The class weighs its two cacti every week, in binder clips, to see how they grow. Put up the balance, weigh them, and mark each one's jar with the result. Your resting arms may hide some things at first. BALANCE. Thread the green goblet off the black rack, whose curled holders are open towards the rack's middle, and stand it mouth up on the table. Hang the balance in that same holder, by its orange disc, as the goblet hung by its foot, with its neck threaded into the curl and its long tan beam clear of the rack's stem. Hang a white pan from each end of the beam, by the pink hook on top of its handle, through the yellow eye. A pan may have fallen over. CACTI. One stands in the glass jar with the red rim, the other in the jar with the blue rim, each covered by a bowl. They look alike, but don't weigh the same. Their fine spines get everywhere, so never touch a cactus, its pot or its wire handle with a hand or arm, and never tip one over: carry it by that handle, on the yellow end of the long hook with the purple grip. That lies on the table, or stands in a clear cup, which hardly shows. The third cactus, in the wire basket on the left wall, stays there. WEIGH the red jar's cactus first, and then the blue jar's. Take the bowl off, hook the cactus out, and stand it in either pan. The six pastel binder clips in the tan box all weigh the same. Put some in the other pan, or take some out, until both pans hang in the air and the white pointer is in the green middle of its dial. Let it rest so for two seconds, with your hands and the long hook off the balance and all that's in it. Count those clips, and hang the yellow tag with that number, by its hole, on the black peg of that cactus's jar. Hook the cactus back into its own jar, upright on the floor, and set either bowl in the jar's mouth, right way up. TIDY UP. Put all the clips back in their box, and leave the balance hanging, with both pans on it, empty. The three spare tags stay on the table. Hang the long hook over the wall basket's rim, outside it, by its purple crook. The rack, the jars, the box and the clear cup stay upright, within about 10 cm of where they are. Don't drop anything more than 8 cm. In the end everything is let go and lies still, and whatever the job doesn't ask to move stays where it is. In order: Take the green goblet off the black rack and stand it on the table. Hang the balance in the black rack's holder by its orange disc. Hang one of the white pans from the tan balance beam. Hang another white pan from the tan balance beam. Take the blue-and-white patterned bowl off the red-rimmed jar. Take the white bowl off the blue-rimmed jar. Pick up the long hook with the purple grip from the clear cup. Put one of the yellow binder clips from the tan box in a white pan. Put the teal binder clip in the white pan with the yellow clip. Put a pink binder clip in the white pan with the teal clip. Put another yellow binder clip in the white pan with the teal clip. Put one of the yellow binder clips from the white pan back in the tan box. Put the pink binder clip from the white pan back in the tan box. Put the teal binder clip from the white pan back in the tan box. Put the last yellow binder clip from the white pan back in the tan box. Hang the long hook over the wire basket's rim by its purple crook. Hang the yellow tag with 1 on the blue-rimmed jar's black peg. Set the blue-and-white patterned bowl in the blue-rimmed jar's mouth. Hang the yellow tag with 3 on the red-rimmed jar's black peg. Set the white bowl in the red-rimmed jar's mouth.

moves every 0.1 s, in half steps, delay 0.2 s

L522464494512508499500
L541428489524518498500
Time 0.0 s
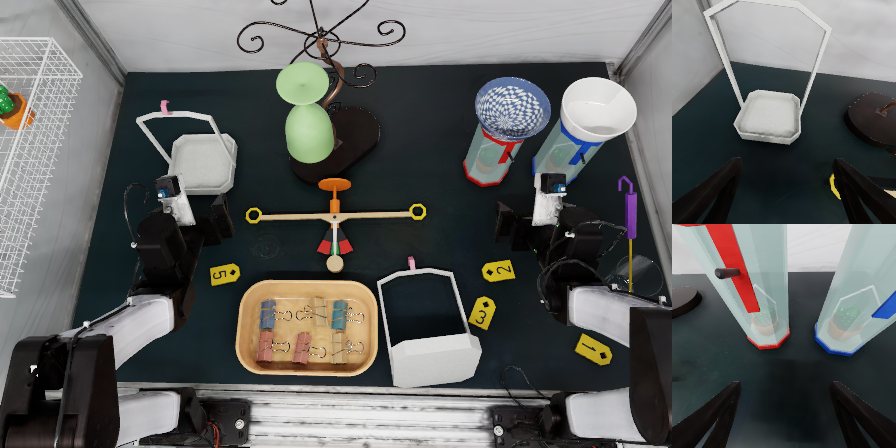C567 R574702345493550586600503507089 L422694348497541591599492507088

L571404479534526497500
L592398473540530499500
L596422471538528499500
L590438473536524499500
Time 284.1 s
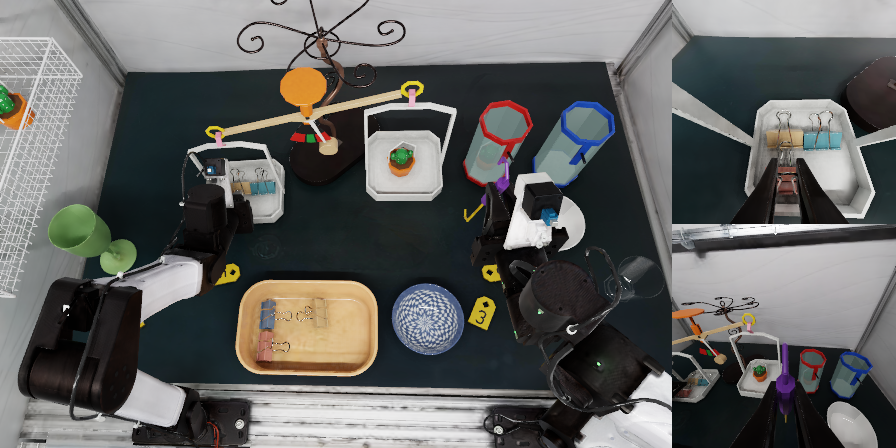C567 R544637322491509599600500509014 L435704355498559581600501502017

L498502498
L498502498
L500502496
L502502498
L500502498
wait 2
L498496498
L498490498
L498484498
L498478498
L498472500
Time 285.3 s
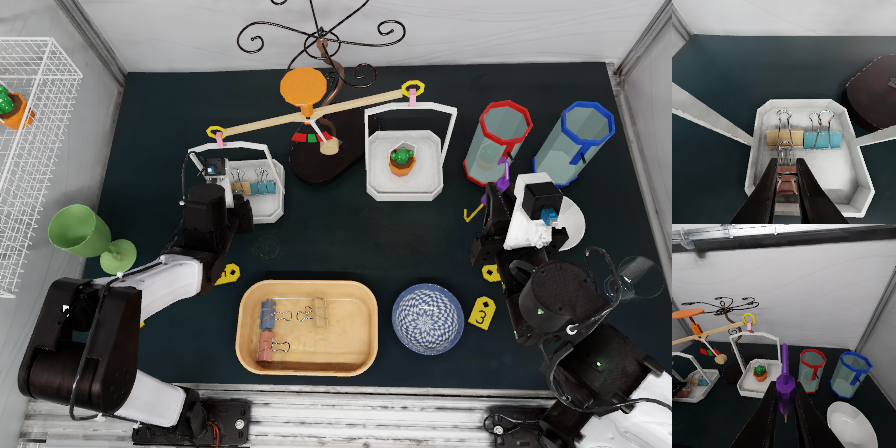C567 R544637322491509599600500509014 L435705355498560580600501502017

L498466504
L499460508508500497500
L497454512510500497500
L497452512512500497500
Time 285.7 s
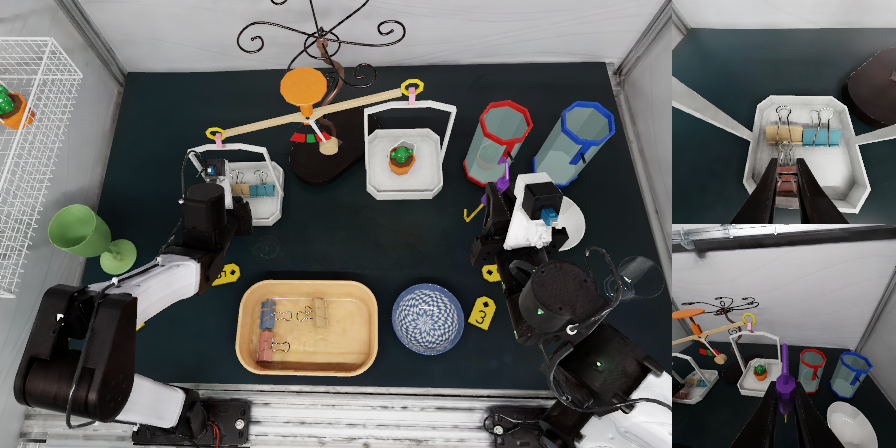C567 R544637322491509599600500509014 L435704353498563578600502501017

L497450514512500499500
L497450514512500499500
L497450514510500499500
L495450514510500499500
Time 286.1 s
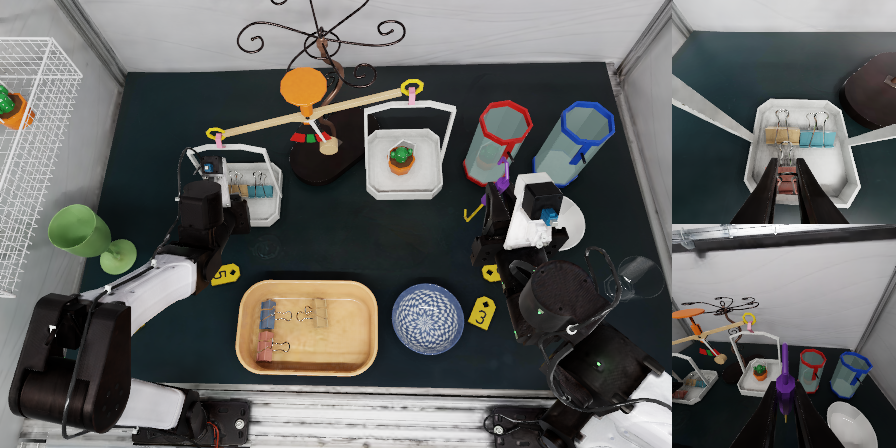C567 R544637322491509599600500509014 L435701353498562578600501501017

L495450512510500499500
L495448512510500499500
L497448510510500499500
L497438512510500499500
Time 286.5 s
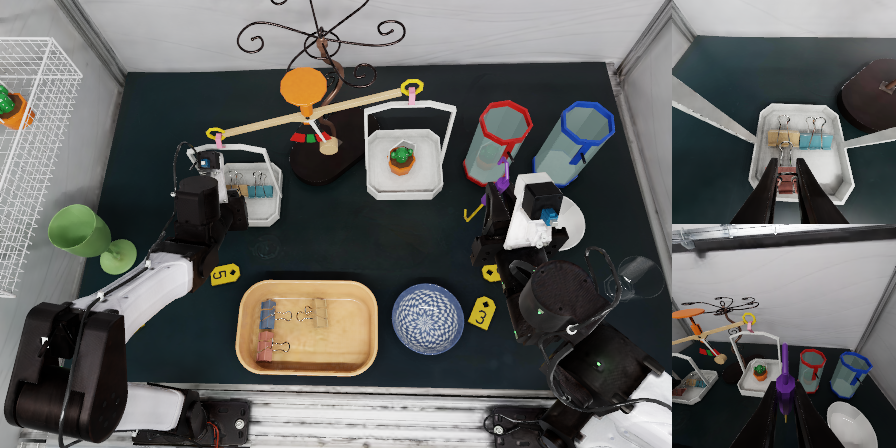C567 R544637322491509599600500509014 L434698353498563578600501501017

L497430512510500499500
L497422508510500499500
L498420504510500499500
L497428484508500501500
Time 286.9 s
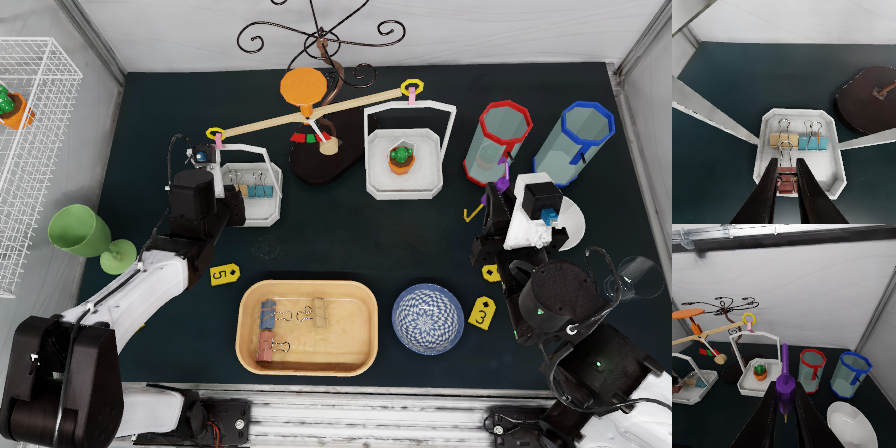C567 R544637322491509599600500509014 L434690354498562579600501502017

L498434468508500501500
L496446442506500502500
L494458426
L501480412502502502500
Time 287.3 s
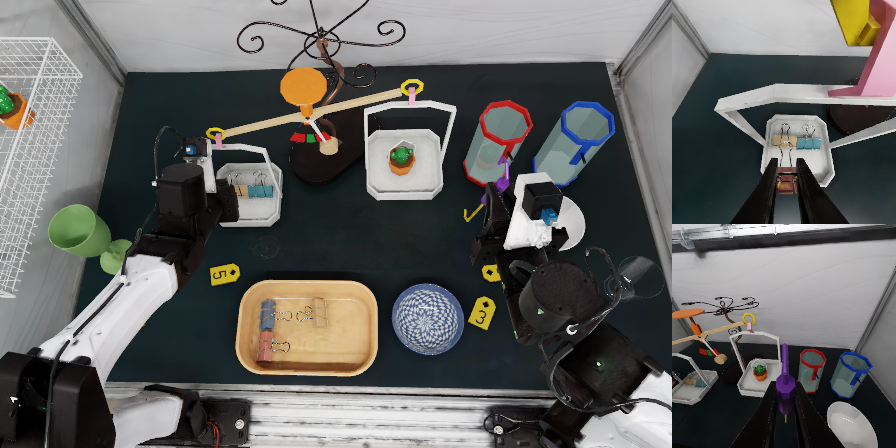C567 R544637322491509599600500509014 L434682350499560580600500502017

L509496407498506502500
L510502423498506502500
L525502434498514504500
L544504439496524504500
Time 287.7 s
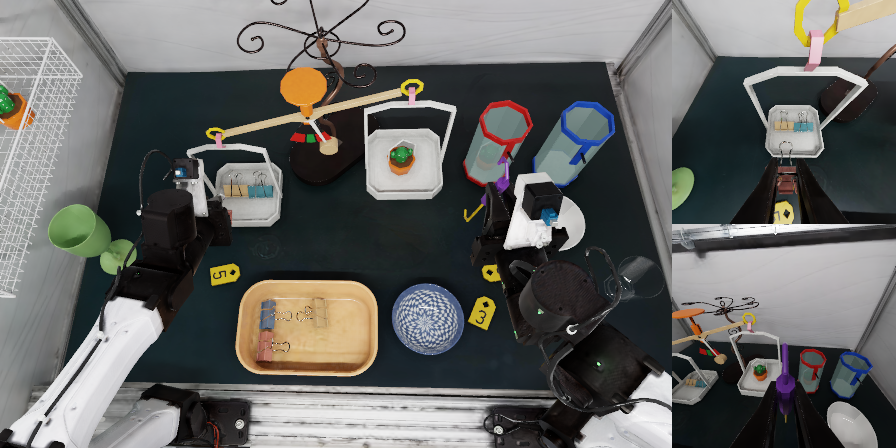C567 R544637322491509599600500509014 L435678335502559581600501497017

L544504449496524506500
L550502446496530506500
L556502444496534506500
L560502443496534506500
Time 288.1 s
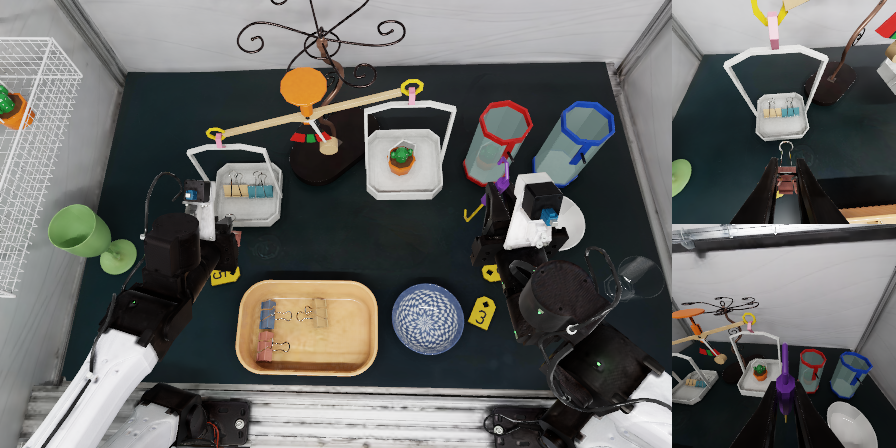C567 R544637322491509599600500509014 L441677328509560579599502487017

L564500441496536506500
L566500441494538506500
L558498448496534504500
L560492447496536504500
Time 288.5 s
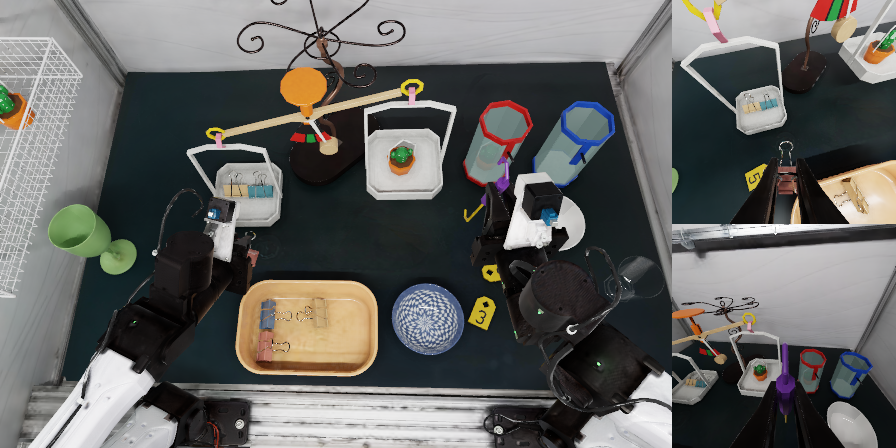C567 R544637322491509599600500509014 L452677318523563574594504467017

L564484447498538504500
L559480456500534502500
L563476455502536500500
L565478453500538500500
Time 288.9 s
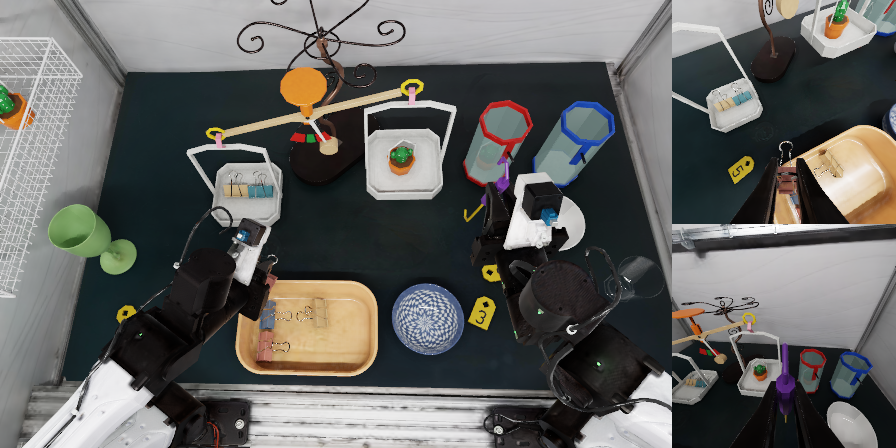C567 R544637322491509599600500509014 L462679308535568564586505449017

L555478462502532500500
L559480459502536500500
L563486455500542500500
L552488466500534500500
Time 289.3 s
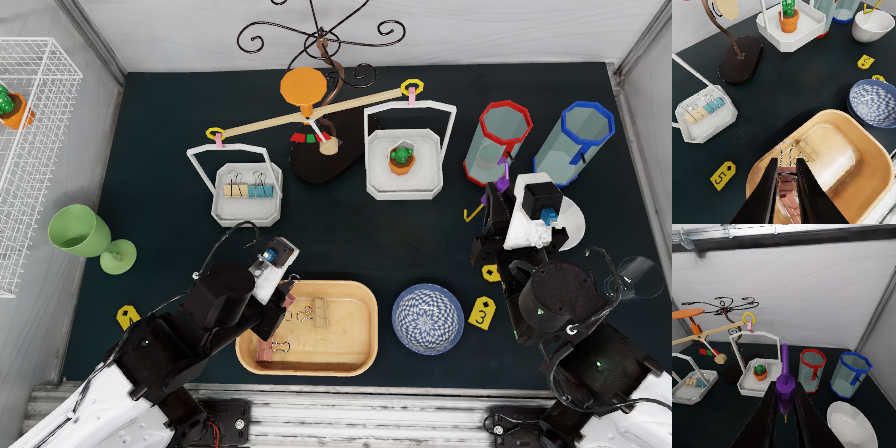C567 R544637322491509599600500509014 L470678301544571556576505435017

L556490466500538498500
L559492461500542498500
L567498453500552498500
L569500453500556498500
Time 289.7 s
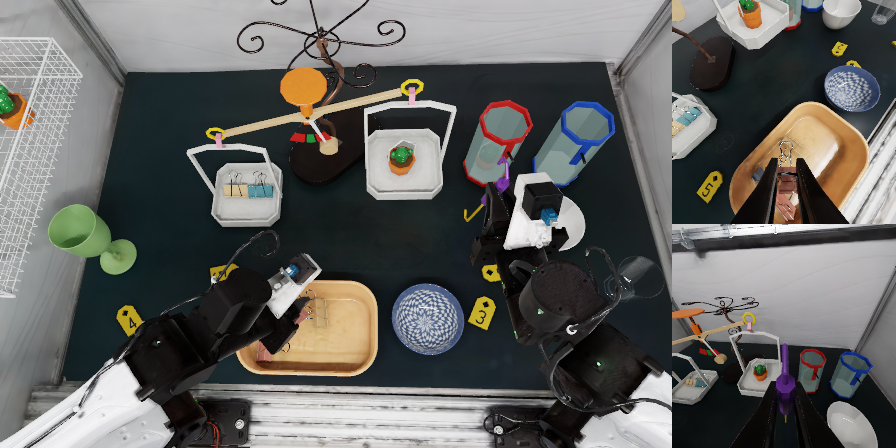C567 R544637322491509599600500509014 L477680295551574544562504421017

L565504457500558498500
L563506459502558496500
L550494474505544492500
L547494478505542488500
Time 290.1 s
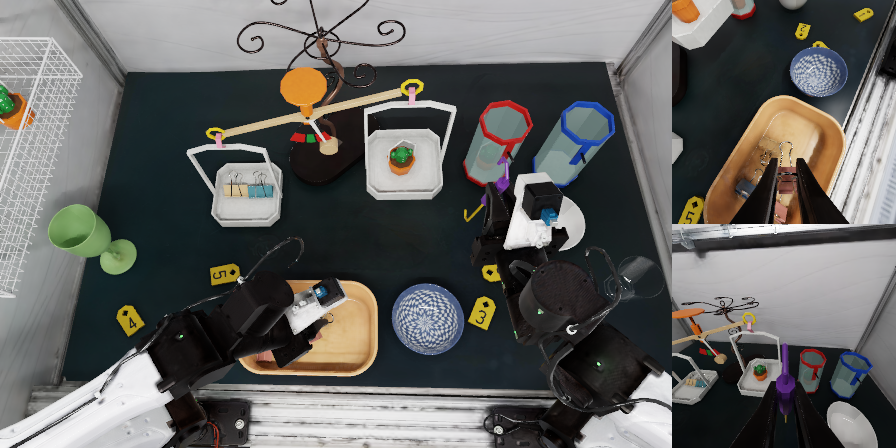C567 R544637322491509599600500509014 L484685287556579525539501408017

L543498483505542488500
L541506483503540490500
L531500488505530490500
L525498492505526490500
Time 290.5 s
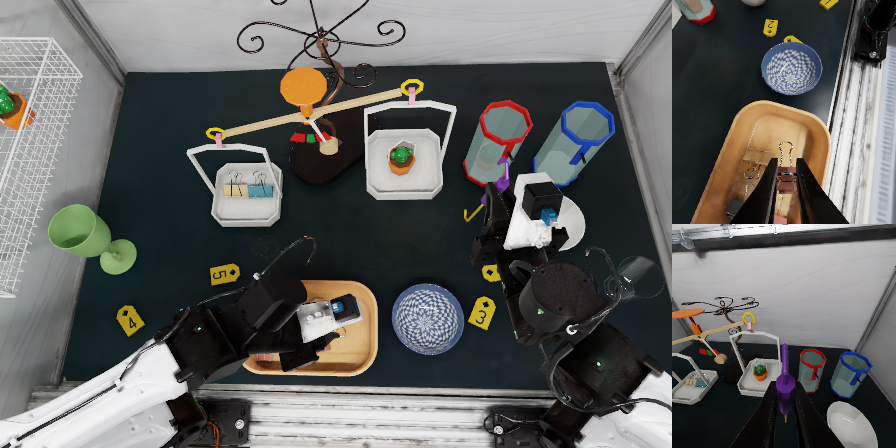C567 R544637322491509599600500509014 L488688283559579512521500402017

L524500494505524490500
L522506494503524492500
L520508495504522494500
L518508495503522492500
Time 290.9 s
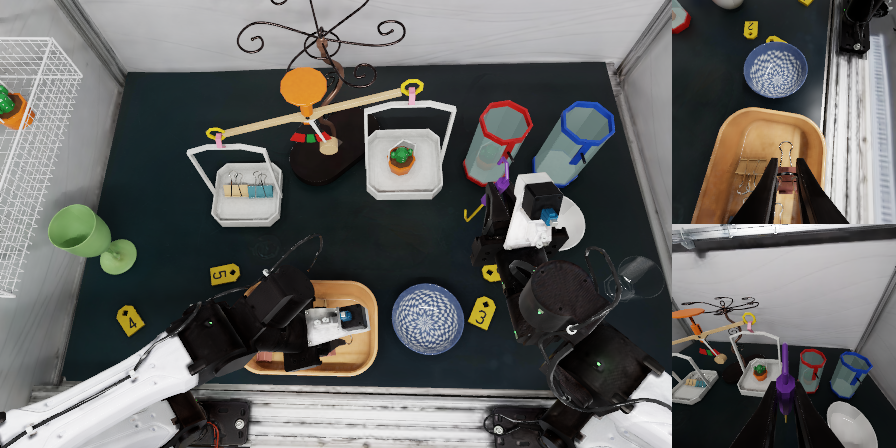C567 R544637322491509599600500509014 L490690281561579505509499400017

L518508495503522492500
L516506495501518492500
L514502495501514492500
L512498497501510492500
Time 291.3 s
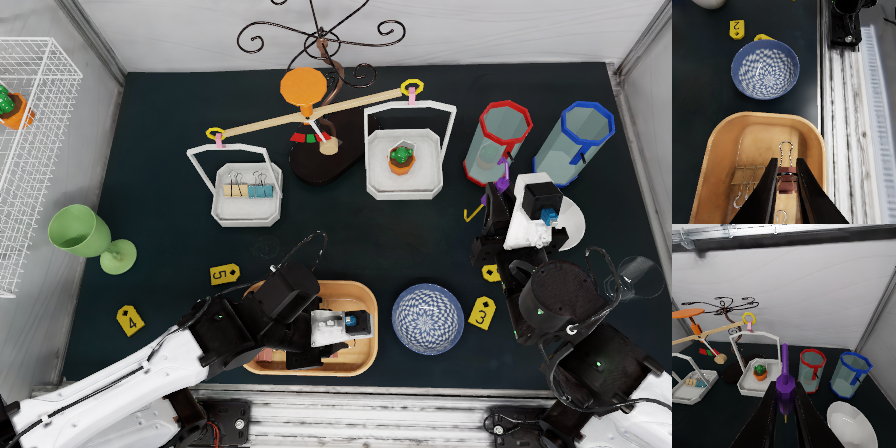C567 R544637322491509599600500509014 L491692281561579500502499400017

L510496499503506492500
L510496501504504494500
L510496501502504494500
L508498499502504494500
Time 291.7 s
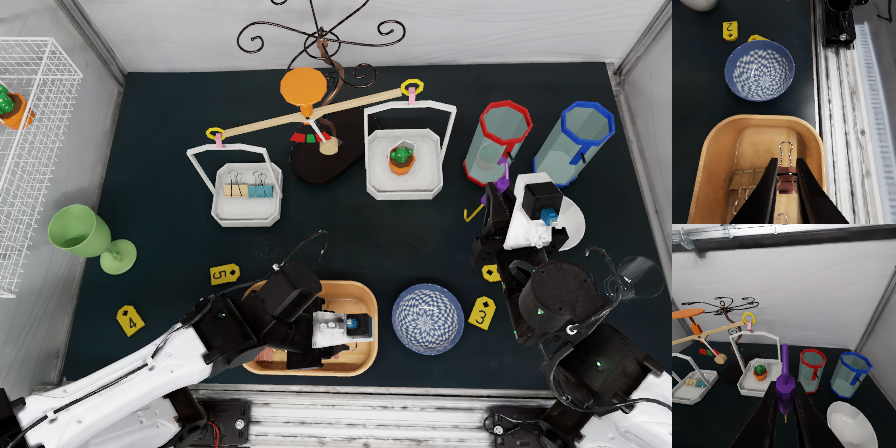C567 R544637322491509599600500509014 L492692280562578499499500400017

L504500500
hold
hold
hold
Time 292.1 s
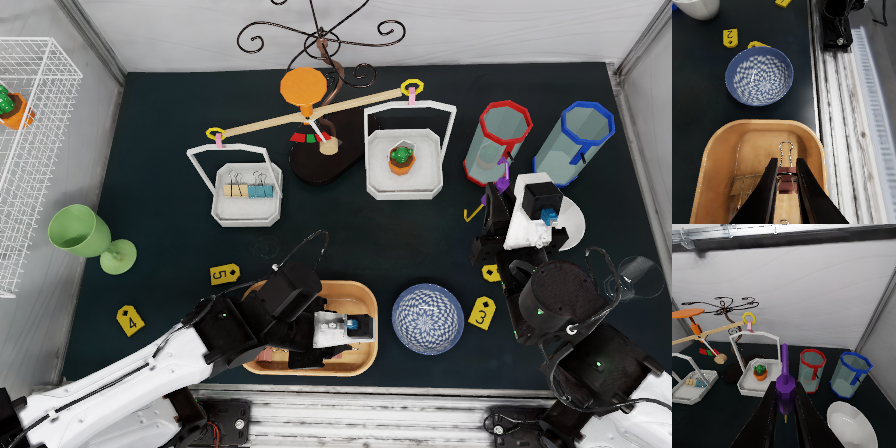C567 R544637322491509599600500509014 L493692280564577499498500400017

hold
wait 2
L500520500
L500540498
L502552500500498502500
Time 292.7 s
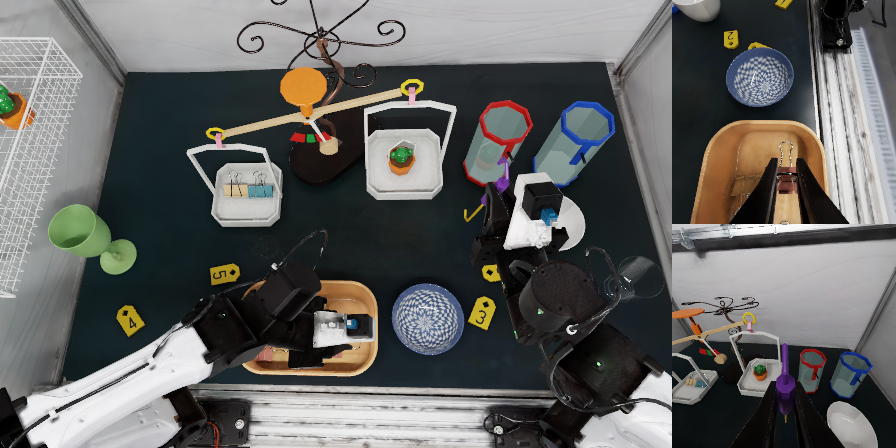C567 R544637322491509599600500509014 L493692280564577499498500400017

L504548502
L511534507
L511516509504496496500
L511514509504496496500
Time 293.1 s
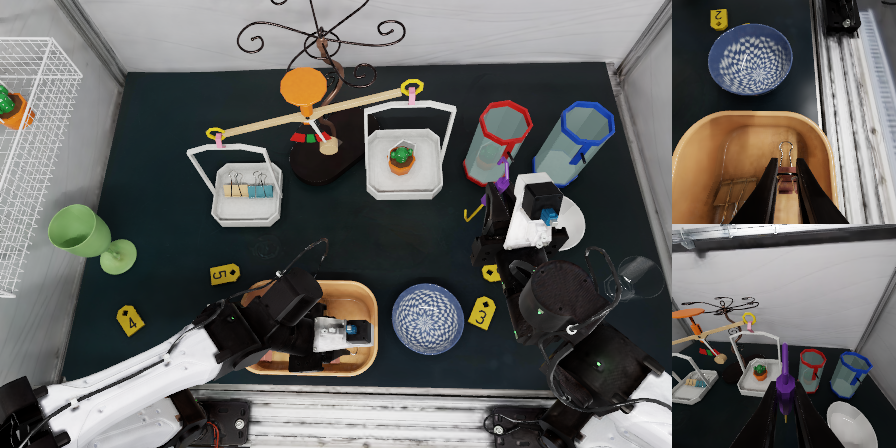C567 R544637322491509599600500509014 L492701279562578497498498400017

L509512507
L507518508
L504518506
L504518506
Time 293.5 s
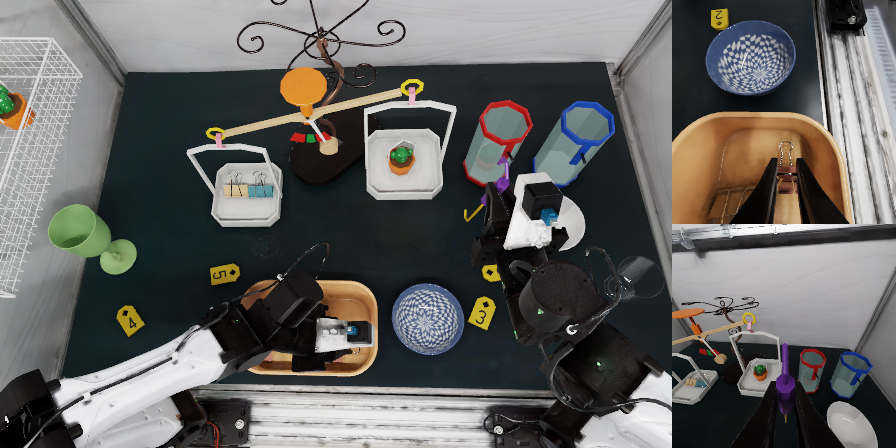C567 R544637322491509599600500509014 L492703280564577498498500400017

L504516504
L504514504
L504508504
L504504504
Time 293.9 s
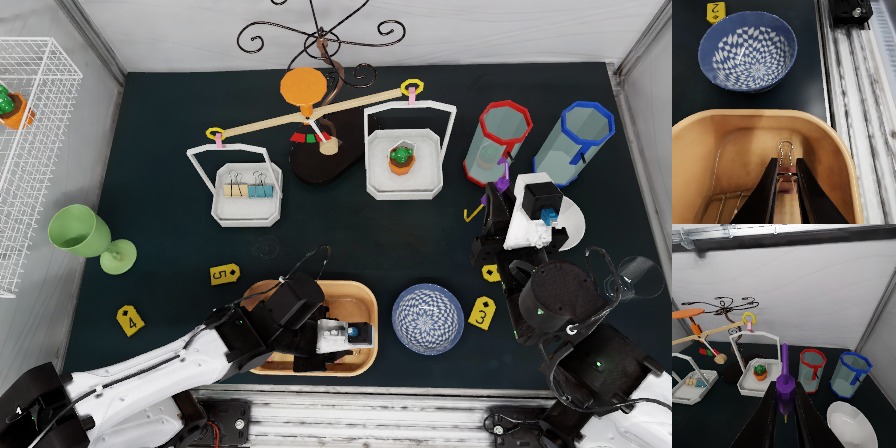C567 R544637322491509599600500509014 L493706280564577499498500400017

L502502504500496502516
L500502502500496502516
L500504502498496502511
hold
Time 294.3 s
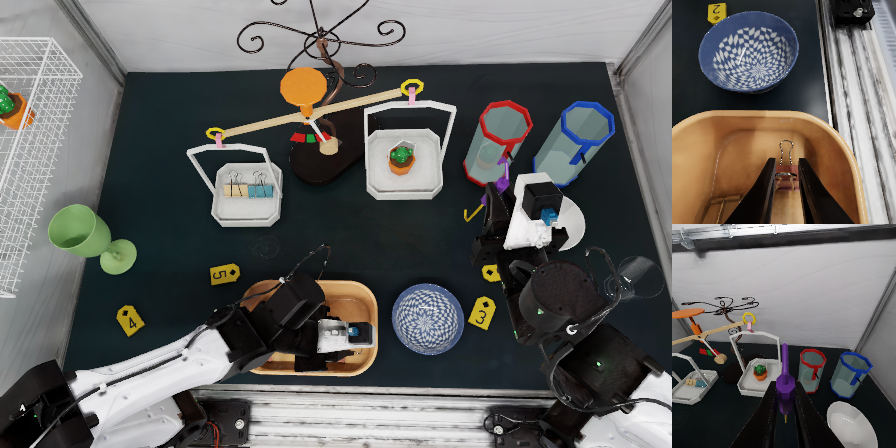C567 R544637322491509599600500509014 L493706280564577499498500400031

hold
hold
hold
hold
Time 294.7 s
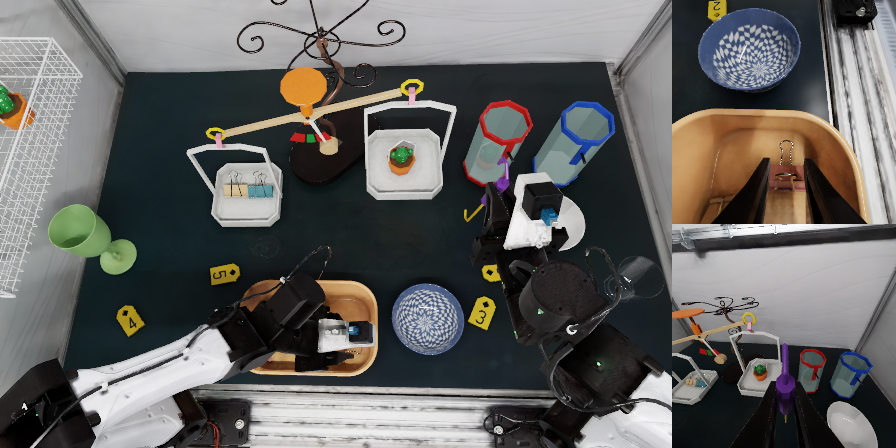C567 R544637322491509599600500509014 L493707281564577499500499400032

hold
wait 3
L486478499
L470456500
L468428500
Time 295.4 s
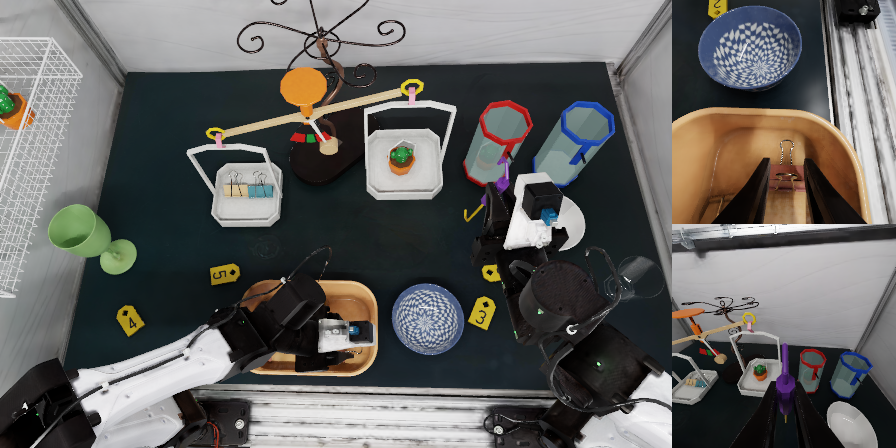C567 R544637322491509599600500509014 L493707281563577499500499400032

L474406502502500498500
L478420506504490496500
L473446510504478494500
L467480514502472496500
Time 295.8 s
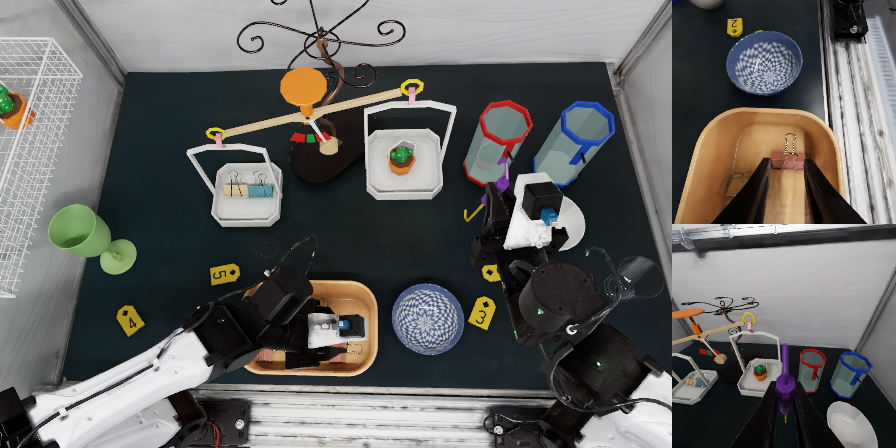C567 R544637322491509599600500509014 L490694282566575504502503400032

L470498522502468496500
L472512524502468496500
L476510528504468494500
L477500540509460487500
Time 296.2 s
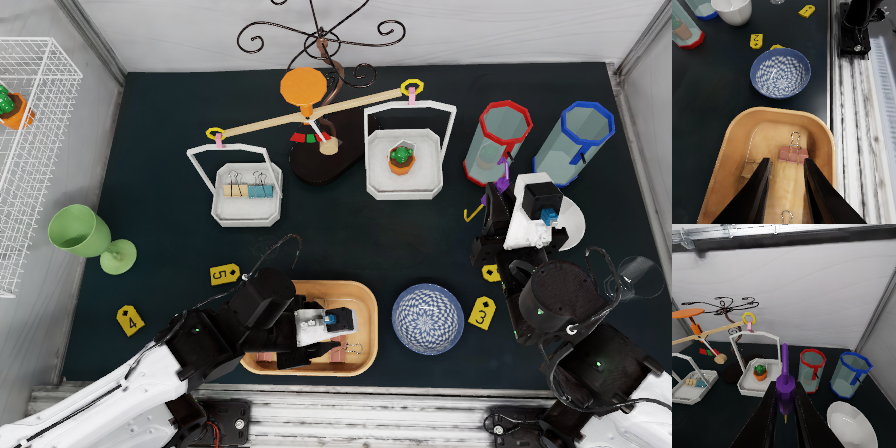C567 R544637322491509599600500509014 L486692284567573514516505401032

L478494550513454483500
L478492550515456483500
L480488550513460485500
L481486548513464485500
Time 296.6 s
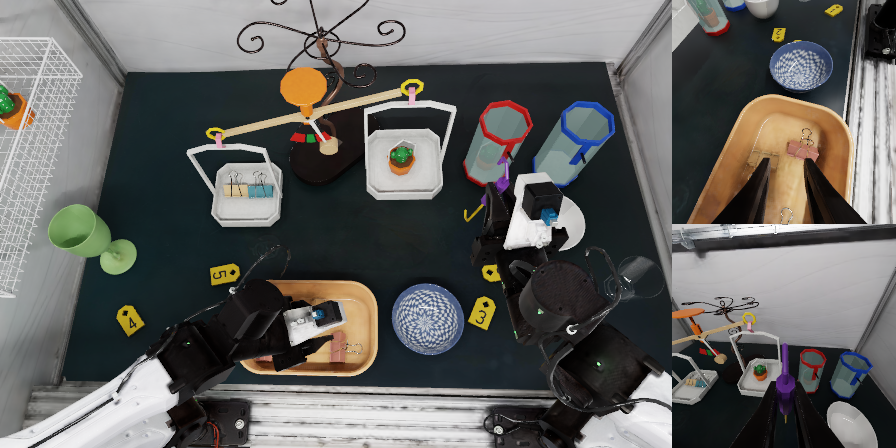C567 R544637322491509599600500509014 L483693288566569530534508406032

L481488546513466485500
L474490550513460485500
L466488561515452483500
L461486571517446481500
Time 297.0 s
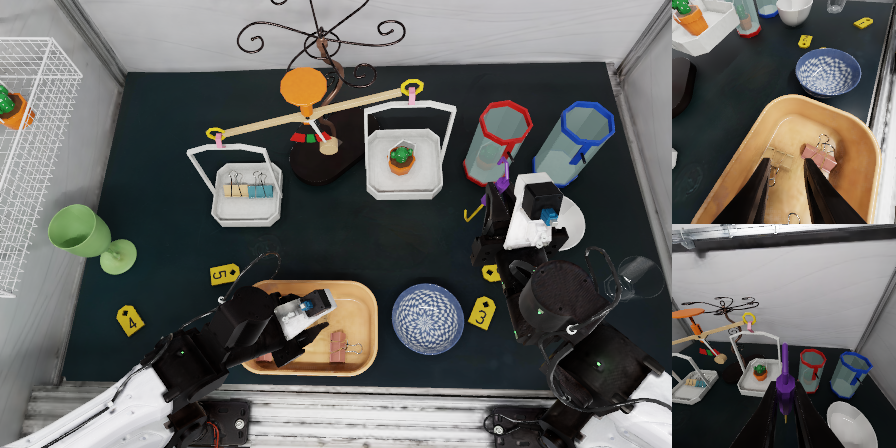C567 R544637322491509599600500509014 L480693292564565541546509412032

L456484578518442479500
L450480584518442479500
L448476588520442478500
L445476592520442478500
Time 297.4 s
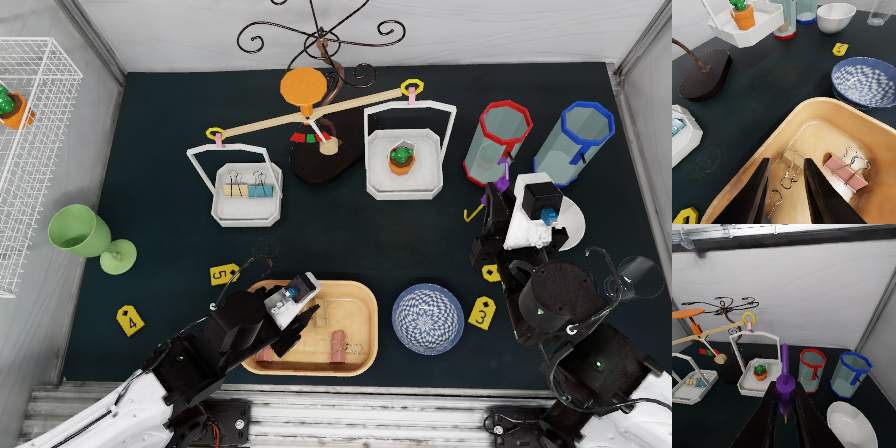C567 R544637322491509599600500509014 L474694301556558559567510427032

L443476593520444478500
L441476593522444478500
L441474593523444480500
L457470567521460482500
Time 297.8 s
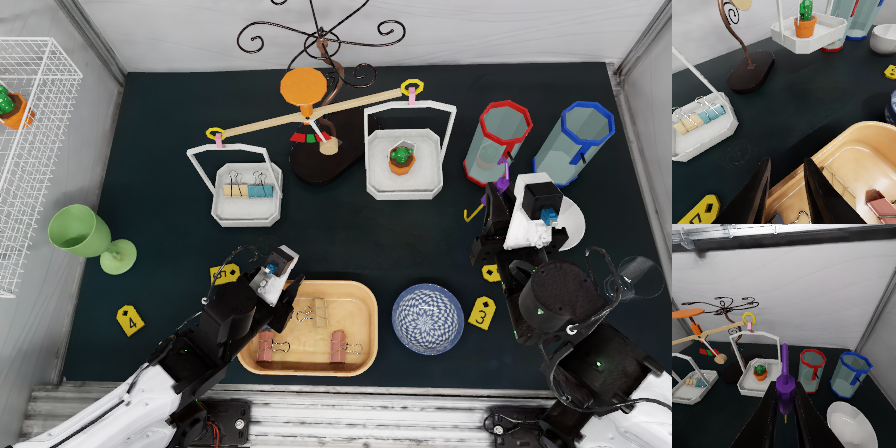C567 R544637322491509599600500509014 L466695314540552576585509449032

L457466569525458482500
L453466574527456482500
L460474559521462486500
L458470557521462486500
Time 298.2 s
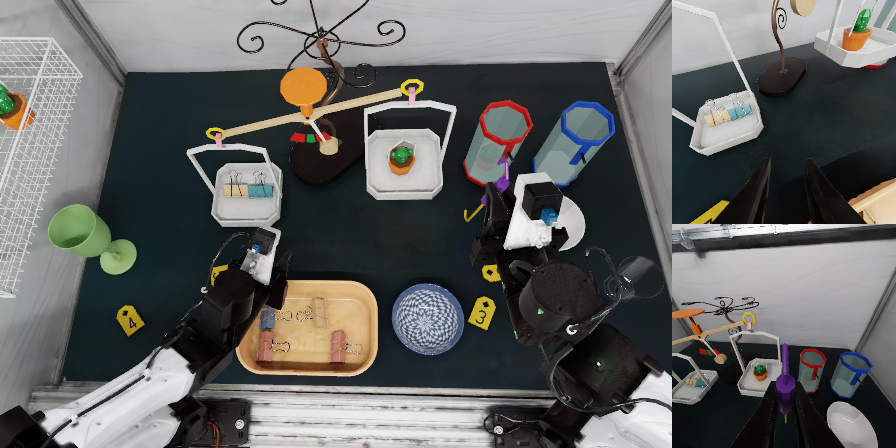C567 R544637322491509599600500509014 L460695324526545585594507467032

L462460557525462484500
L460466561523462486500
L470464548521470488500
L473458544521474486500
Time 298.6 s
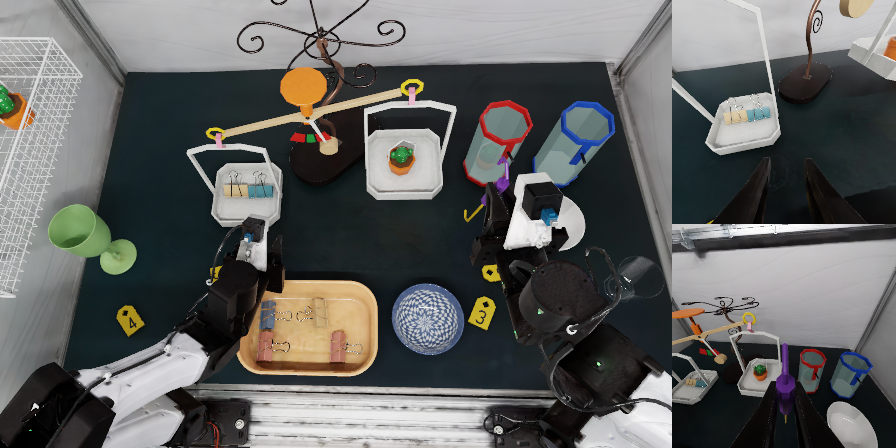C567 R544637322491509599600500509014 L455697331511541591599506485032

L477460540521476488500
L475468538517476491500
L476474534515478491500
L476472532515480491500
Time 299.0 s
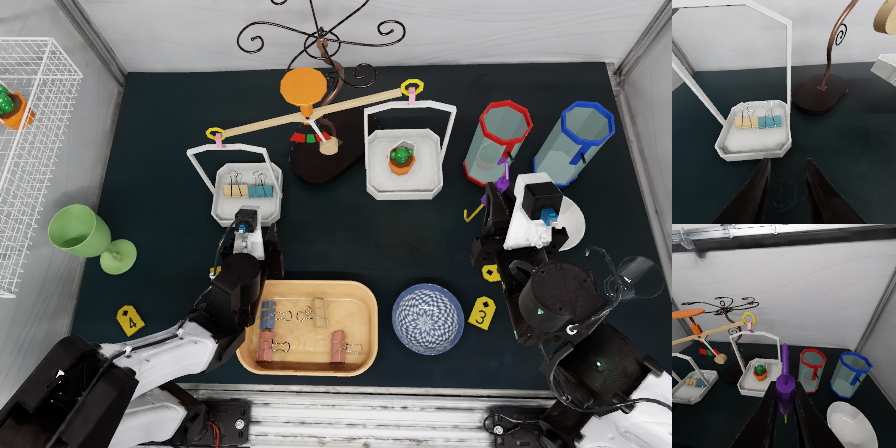C567 R544637322491509599600500509014 L453696335505536593600503493032

L478472530514480493500
L478474528514480493500
L480476526514482493500
L483480519512486495500
